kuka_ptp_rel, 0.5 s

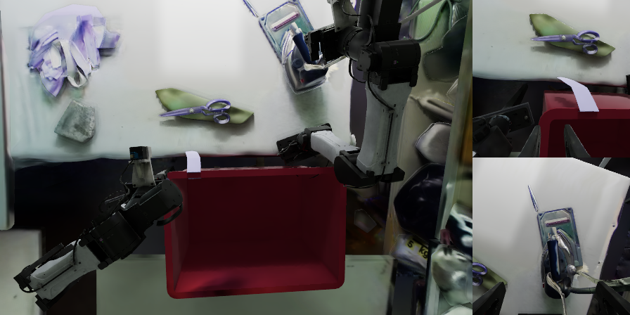R joints -12 76 97 -83 -6 -12, 276 -353 321, 48 1 -88, 1 -100 0, 95. L joints -74 63 82 -93 -13 -60, 85 149 279, 29 -21 -93, -24 -96 15, 26. Camera 149 -20 1017, -12 -4 -99, -34 -94 8

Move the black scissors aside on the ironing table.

L: PTP_REL {A1 23.20, A2 -0.99, A3 2.61, A4 0.13, A5 6.33, A6 20.43}
L: GRIP(26.3)
